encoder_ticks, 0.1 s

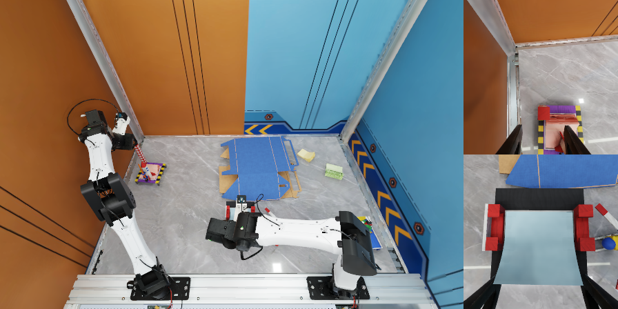R joints 76 103 84 -63 31 76, 168 26 123, 53 -1 -85, -2 -100 0, 86. L joints 27 126 128 -57 21 27, 519 500 202, 64 -9 -76, -12 -99 1, 43. Camera -135 49 875, 65 1 -76, 0 -100 -1
2918,3221,3007,1334,2397,2910,86,2350,3478,3499,1402,2291,2353,43

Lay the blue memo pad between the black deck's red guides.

2922,3220,3028,1308,2398,2914,86,2346,3475,3475,1427,2286,2347,43
